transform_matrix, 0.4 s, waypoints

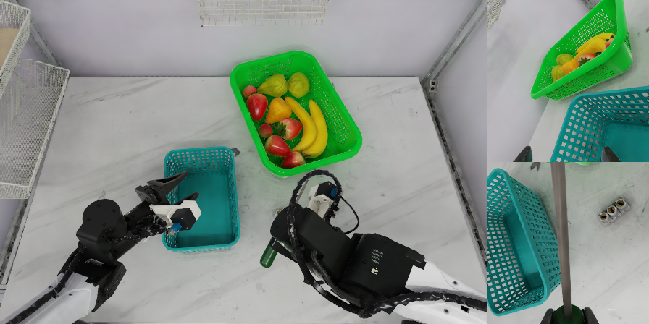R 208 -61 179, 51 29 -81, -31 -81 -49, 20. L 301 129 178, 71 -68 -18, -54 -37 -75, 47. Camera 23 18 799, 48 0 -88, 0 -100 1
right matrix: 0.801 -0.315 0.510 0.208 -0.505 -0.813 0.291 -0.061 0.323 -0.490 -0.810 0.179; gripper: 0.020
left matrix: -0.445 -0.544 0.711 0.301 -0.633 -0.371 -0.680 0.129 0.634 -0.752 -0.179 0.178; gripper: 0.047

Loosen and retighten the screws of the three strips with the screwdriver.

right matrix: 0.572 -0.472 0.671 0.261 -0.801 -0.498 0.333 -0.055 0.177 -0.727 -0.663 0.207; gripper: 0.000
left matrix: -0.763 -0.359 0.538 0.283 -0.513 -0.171 -0.841 0.077 0.394 -0.918 -0.054 0.206; gripper: 0.046
